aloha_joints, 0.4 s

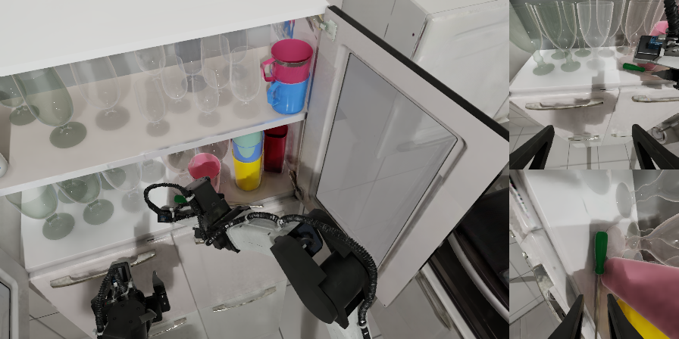R joints 24 116 72 -1 12 -56, 490 -55 54, 72 9 -69, 68 -28 67, 27. L joints -30 77 19 34 -24 -10, 336 127 99, 92 -6 -38, -7 -100 -1, 87. Camera -30 -9 866, 58 -20 -79, -33 -94 0
[-0.515, 1.349, 0.324, 0.597, -0.416, -0.169, 0.93, 0.424, 2.026, 1.253, -0.012, 0.213, -0.983, 0.28]

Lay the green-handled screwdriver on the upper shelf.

[-0.513, 1.377, 0.332, 0.658, -0.382, -0.147, 0.93, 0.417, 2.054, 1.285, 0.010, 0.158, -0.991, 0.30]
